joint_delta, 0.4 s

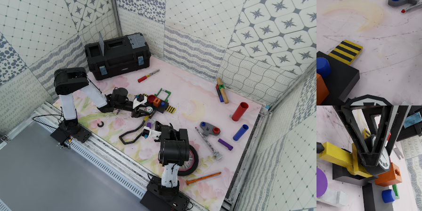R joints 29 101 8 76 -24 -68, 259 -80 65, 55 79 -28, 55 -9 83, 0. L joints -37 105 29 54 19 9, 304 11 66, 50 -79 -36, -84 -54 0, 49. Camera -131 -339 964, 46 30 -84, 54 -84 0

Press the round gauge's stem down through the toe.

L500503500503500500521
